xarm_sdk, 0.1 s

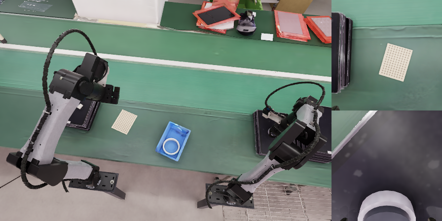R 314 -537 75, 7 0 -100, 71 -70 5, 72. L 277 251 305, 46 1 -89, -2 -100 -2, 93. Camera -120 -15 931, 49 3 -87, 10 -99 2
right.set_servo_cartesian([313.7, -537.0, 74.6, 177.2, -2.7, 45.8])
right.set_gripper_position(652)
left.set_servo_cartesian([277.5, 251.3, 304.9, -178.4, -27.5, -1.9])
left.set_gripper_position(850)

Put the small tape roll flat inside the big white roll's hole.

right.set_servo_cartesian([313.7, -536.9, 74.5, 177.3, -2.7, 45.8])
right.set_gripper_position(619)
left.set_servo_cartesian([277.4, 251.4, 304.9, -178.4, -27.5, -1.9])
